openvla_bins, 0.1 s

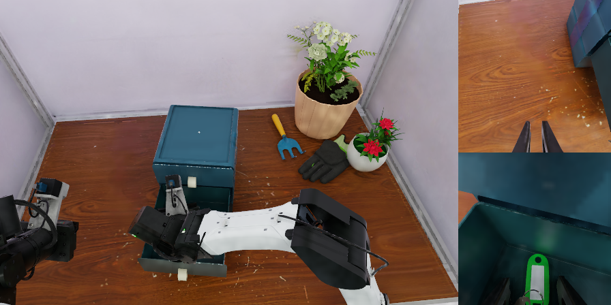R -126 142 774, -15 -23 96, 98 -15 12, 43. L -328 154 638, 7 -8 99, 99 8 -7, 13. Camera 776, 0 -65 -76

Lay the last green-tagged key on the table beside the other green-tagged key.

128 130 128 128 127 128 121 128 128 128 128 128 128 34
